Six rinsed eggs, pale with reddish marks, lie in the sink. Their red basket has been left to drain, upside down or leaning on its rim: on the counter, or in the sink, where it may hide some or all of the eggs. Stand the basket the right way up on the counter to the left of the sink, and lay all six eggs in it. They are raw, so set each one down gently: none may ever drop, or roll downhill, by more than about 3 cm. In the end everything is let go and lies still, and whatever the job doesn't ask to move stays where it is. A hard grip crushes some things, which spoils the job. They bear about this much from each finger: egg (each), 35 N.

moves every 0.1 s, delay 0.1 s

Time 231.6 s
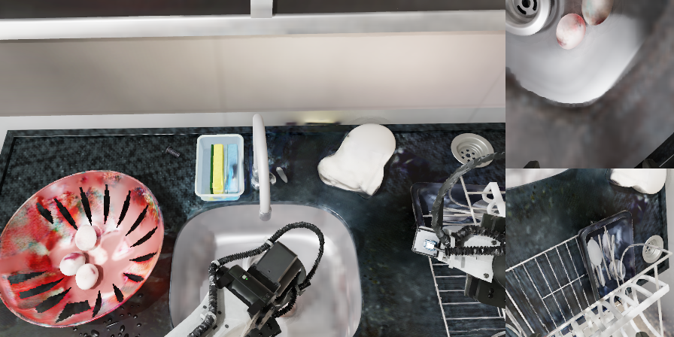C561 R577648302503588548525453585056 L500714293500599512549511413062

L531512524507508495500
L535519525506510495500
L532511522506509494500
L531509524506510492500
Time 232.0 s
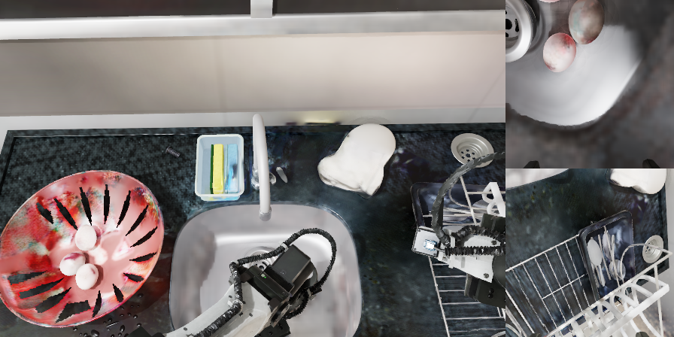C561 R577648302503588548525453585056 L505726296499599510540510409062

L531507526505510491500
L531511526504510491500
L528510523503509491500
L524504520503508492500
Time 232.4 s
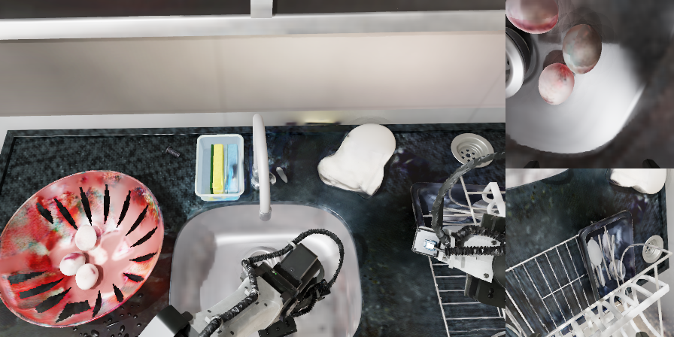C561 R577648302503588548525453585056 L510733299501599510533509406062

L523500520503507491500
L520498520503506491500
L517498518502505491500
L515497517501504492500
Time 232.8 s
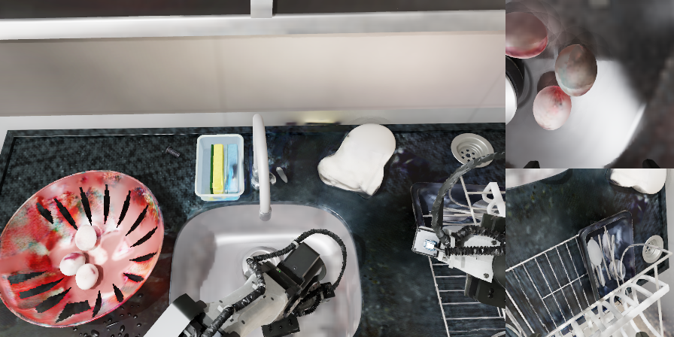C561 R577648302503588548525453585056 L513738301505600508525506403062

L515496517502503492500
L516496517502503492500
L515496516502503492500
L514495516502503493500
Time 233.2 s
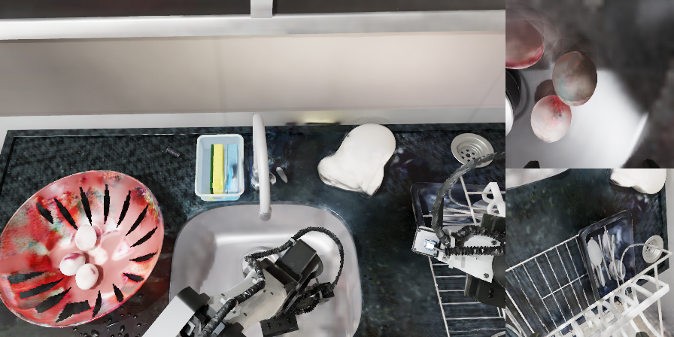C561 R577648302503588548525453585056 L513741302507600505521504402062

L513492515503502493500
L513489514503501494500
L513488514503500494500
L513488514503499494500
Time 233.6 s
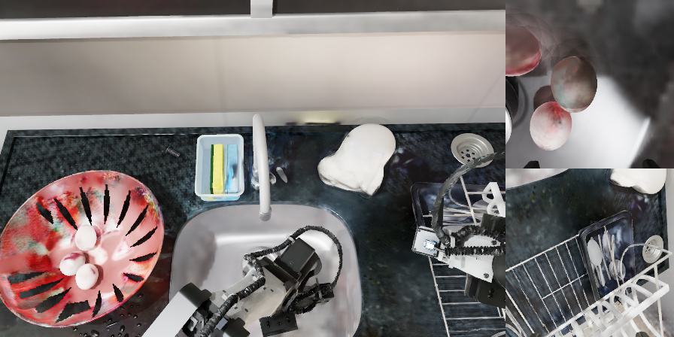C561 R577648302503588548525453585056 L513742302508600504519503402062

L512489513503499494500
L510491510503499495500
L506494506502500497500
L504495504
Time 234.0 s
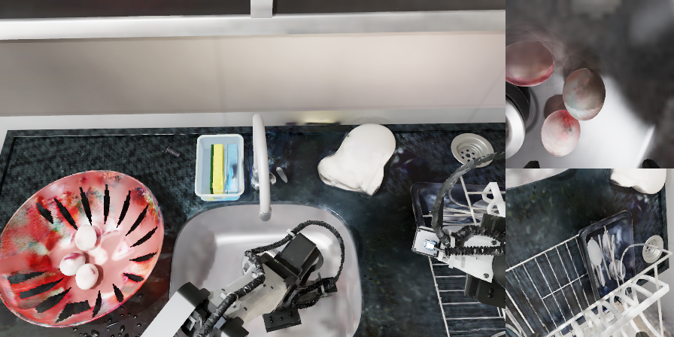C561 R577648302503588548525453585056 L516741304512599506519504402062

L503495504
L502496503
L501497502
L501497501
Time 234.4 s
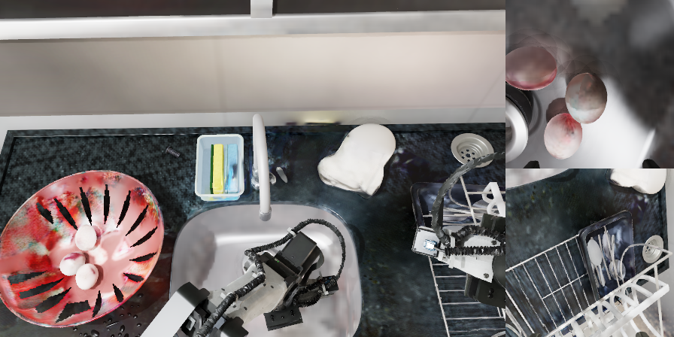C561 R577648302503588548525453585056 L516740305513599506519504402062

L501497501
L501497501
L500497501
L500497501
L500497501
L500497501
L500497501
L500497501
L500498501
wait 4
L502514501500496500500
L504528502500493500500
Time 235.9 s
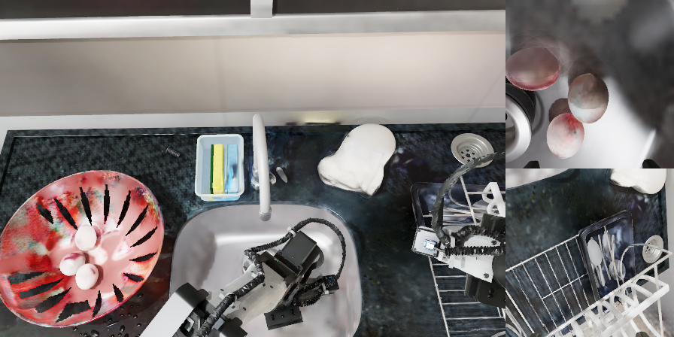C561 R577648302503588548525453585056 L517740306513599507519505402062

L505542503499491501500
L503557500497489502500
L500552496496491503500
L501544497498493503500
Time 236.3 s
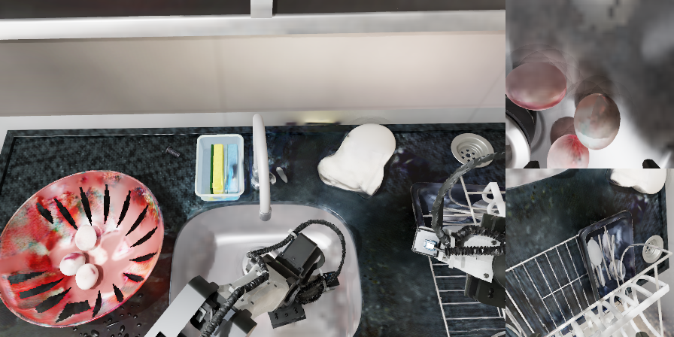C561 R577648302503588548525453585056 L518748308514599509525505403062

L503537500500495502500
L503536500500496502500
L500537497498497503500
L498530495498498503495
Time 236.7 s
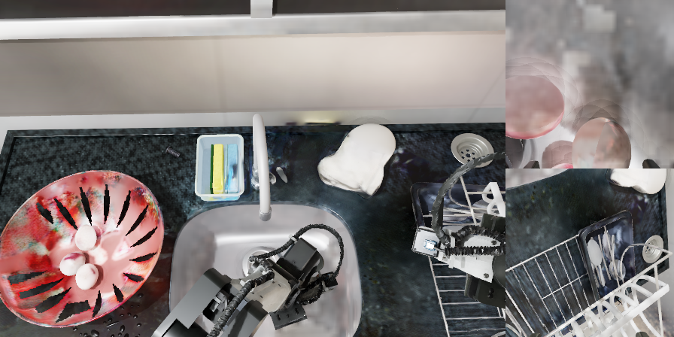C561 R577648302503588548525453585056 L520755309515598510529505404062

L498523495498498503495
L497519494498498503493
L496519493498498504493
L495519492497498504493
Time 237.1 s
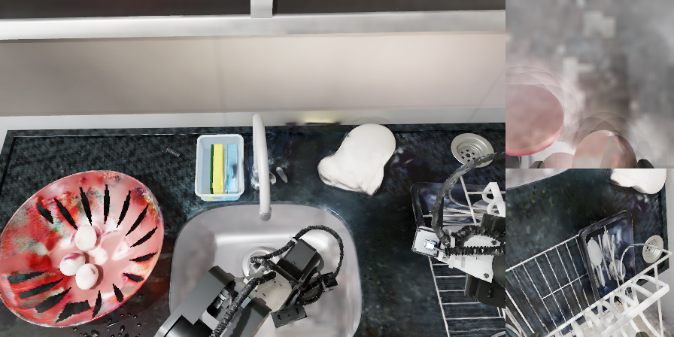C561 R577648302503588548525453585056 L520757310516598510529506404055

L495519492497498504493
L495517492497498504493
L497511493498499503493
L500504497500500501493
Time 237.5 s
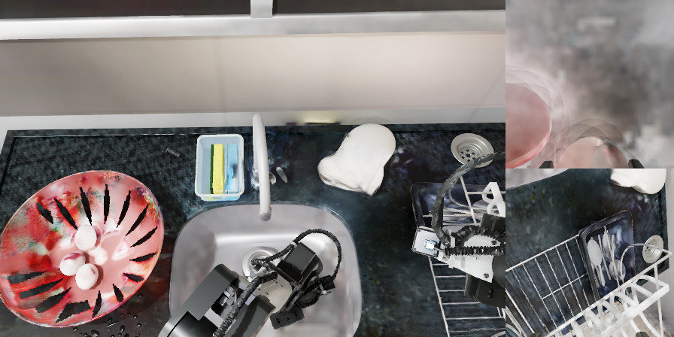C561 R577648302503588548525453585056 L519761308513599508530504405044

L501500499501500500493
L501500500500500500493
L500500500500500500495
L499500499500500500495
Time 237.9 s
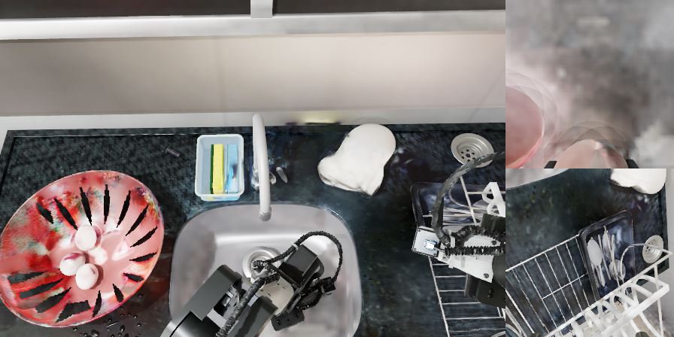C561 R577648302503588548525453585056 L519762308513599508531504405040

L498486499500500500506
L497472498
L490454498500499495500
L483437498500498490500
L472439502500497487500
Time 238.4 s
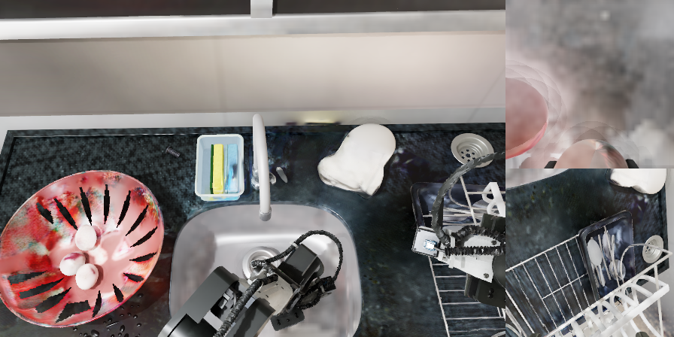C561 R577648302503588548525453585056 L519757307514599509531505405040

L464452508499496486500
L458469507497497488500
L472482500497501491500
L477474509499501491500
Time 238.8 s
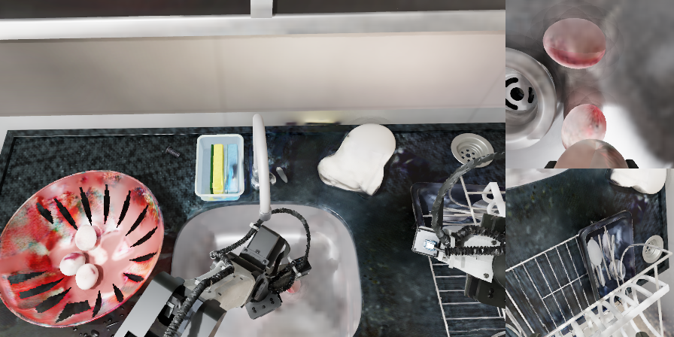C561 R577648302503588548525453585056 L507744311523597512540502408040

L476462521501500491500
L476448534502499491500
L475438545503497493500
L481432545503498495500
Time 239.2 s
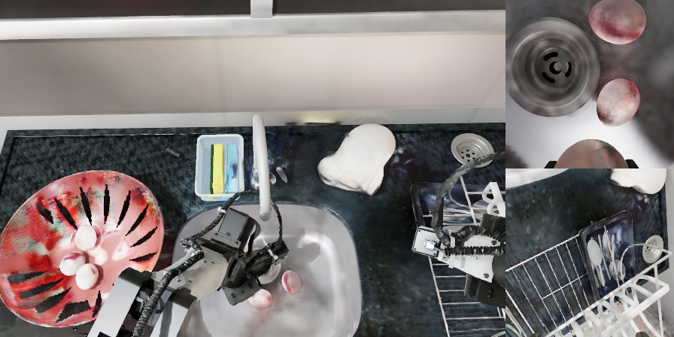C561 R577648302503588548525453585056 L498738320527595513545500411040

L484430535502500496500
L482430523500500497500
L478430517500499498500
L473427511500499498500
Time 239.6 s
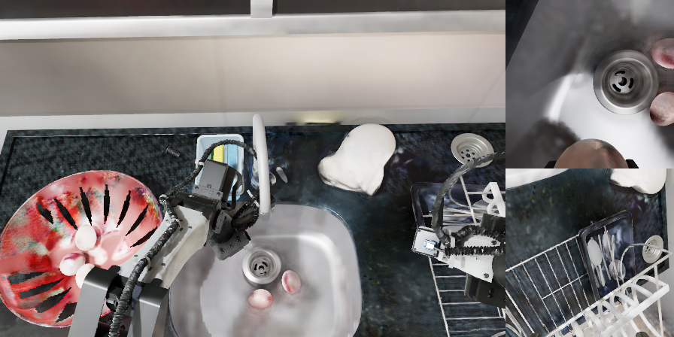C561 R577648302503588548525453585056 L493721337528594521549505413040

L471424507501499497500
L467421500503500497500
L464420495504500496500
L459424488504501496500
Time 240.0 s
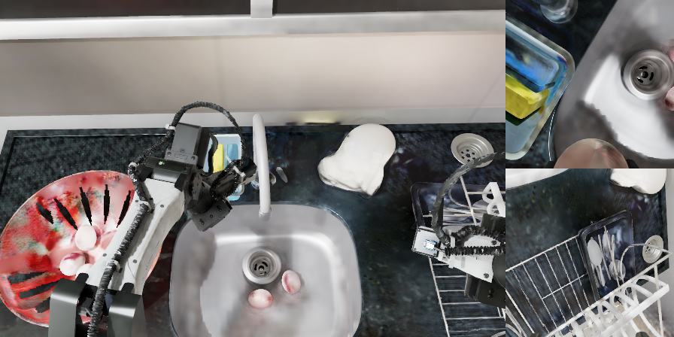C561 R577648302503588548525453585056 L484702344527593525554508416040

L456428485504501495500
L455443481503502495500
L457455479503503495500
L461463479503504495500
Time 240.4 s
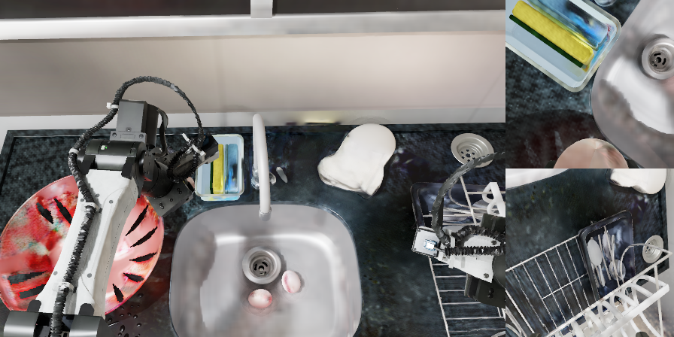C561 R577648302503588548525453585056 L468686344527591530557510419040

L463473480503504495500
L463479482504504496500
L463484483505504496500
L477486484504505496500
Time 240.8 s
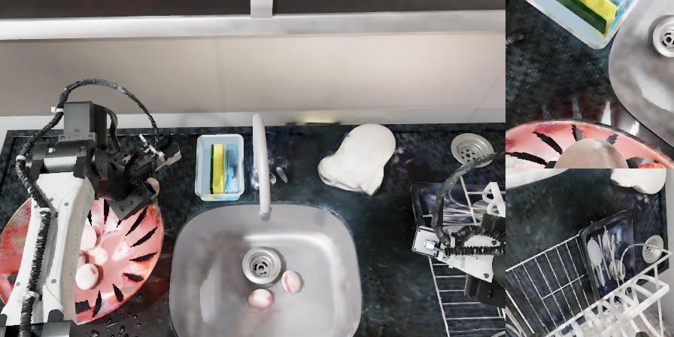C561 R577648302503588548525453585056 L453683342527591531559510420040

L480495483503505496500
L480502484503505495500
L474509484503504495500
L479501489505503496500
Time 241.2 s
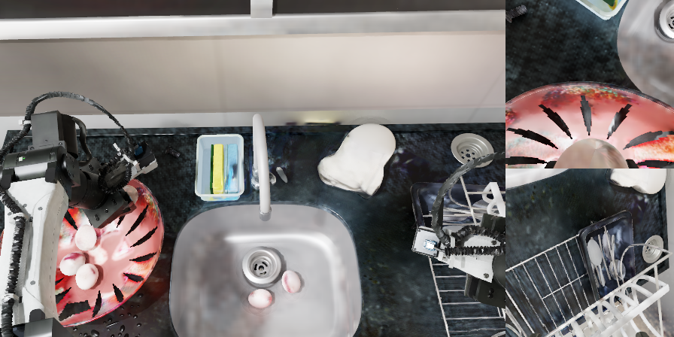C561 R577648302503588548525453585056 L445686339529591530559508420040

L480503494507503497500
L486507496507504496500
L487511496506505496500
L486509497506504496500
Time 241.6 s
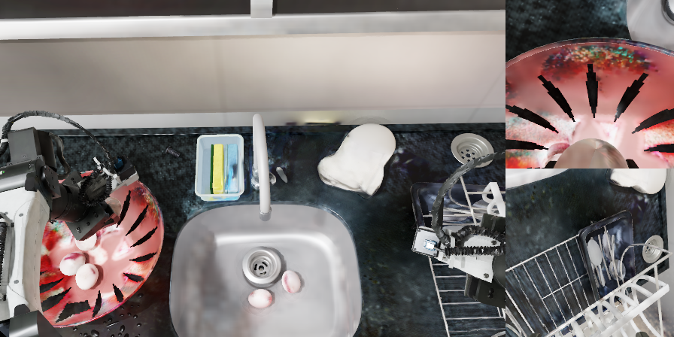C561 R577648302503588548525453585056 L436693335530591530560507420040

L490505499506503496500
L496508499505503496500
L500510498504504496500
L501511498503504496500
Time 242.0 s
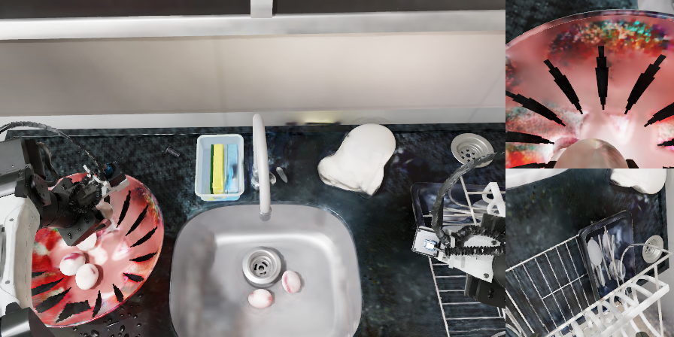C561 R577648302503588548525453585056 L432696335530590532559509420040

L500509498503503496500
L499509499503502495500
L499510498502502495500
L499511497502502495500
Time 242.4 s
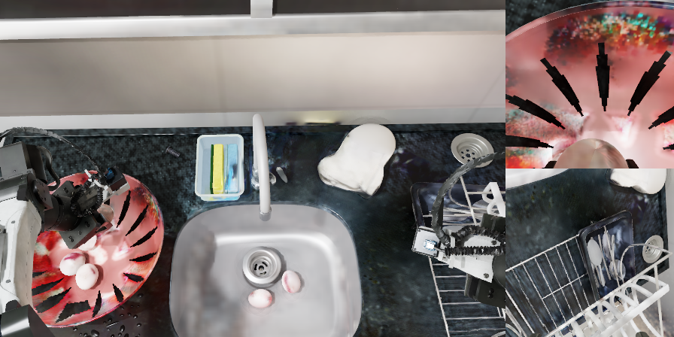C561 R577648302503588548525453585056 L432699335530590533559510420040

L500511497502502495500
L502508496501502495500
L502505497501502495500
L502503497502503496500
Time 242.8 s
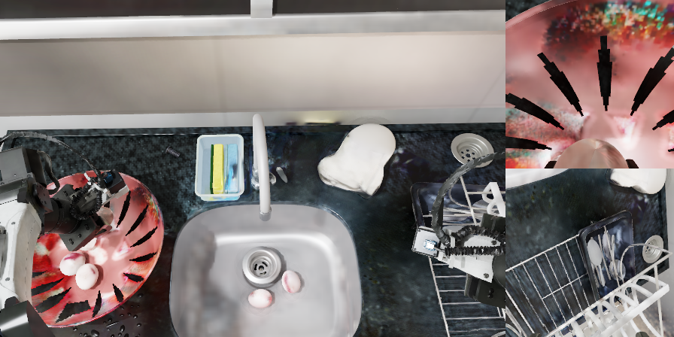C561 R577648302503588548525453585056 L431701335530589533559510420040

L502502497502503496500
L503502497502502496500
L503502496501502495500
L502501497501502496500
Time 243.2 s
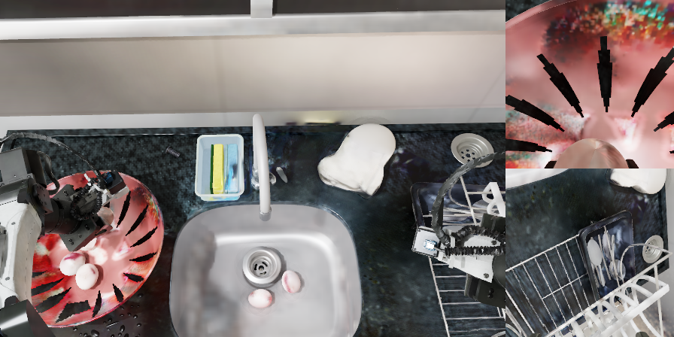C561 R577648302503588548525453585056 L431702335531589533558509419040

L502499499501501497500
L502499499
L502500499
hold
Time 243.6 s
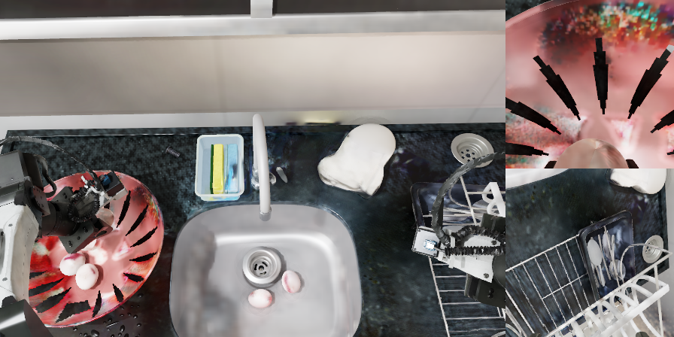C561 R577648302503588548525453585056 L432702335534588534558509419040

hold
hold
L500512500
L500524501499498500500
L500532502499497500500
